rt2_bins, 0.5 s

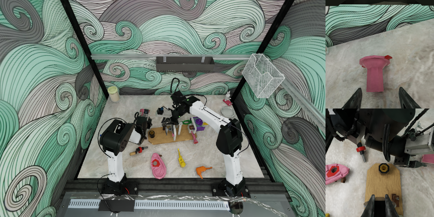R 332 69 172, -13 69 -71, 98 17 -1, 15. L 458 207 64, 94 0 -34, -8 -97 -22, 57. Camera -132 66 861, 65 1 -76, 1 -100 0

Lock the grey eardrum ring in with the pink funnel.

0 128 128 128 128 128 128 255 128 128 128 127 128 128 105
